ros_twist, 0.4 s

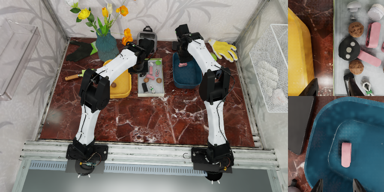R 536 -186 95, 38 -14 -91, -90 -30 -32, 41. L 427 74 95, 30 3 -95, 7 -100 -1, 40. Camera -130 27 891, 45 1 -89, 3 -100 1

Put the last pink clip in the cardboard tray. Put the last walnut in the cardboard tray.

right_twist: {linear: {x: 0.000, y: 0.000, z: 0.000}, angular: {x: 0.00, y: 0.00, z: 0.00}}
right_gripper: {position: 0.042}
left_twist: {linear: {x: -0.109, y: 0.177, z: -0.027}, angular: {x: 0.01, y: 0.17, z: 0.16}}
left_gripper: {position: 0.056}
